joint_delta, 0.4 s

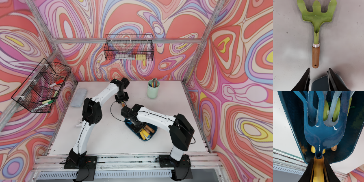R joints 55 98 76 -73 8 15, 186 -85 115, 6 -16 -99, 64 -75 16, 19. L joints -30 139 130 -75 2 -48, 424 50 83, 7 -8 -99, 29 -95 9, 37. Camera -126 -54 899, 64 -1 -77, -1 -100 0

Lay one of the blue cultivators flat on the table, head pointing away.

R406427548405481446487 L437431475459502375501
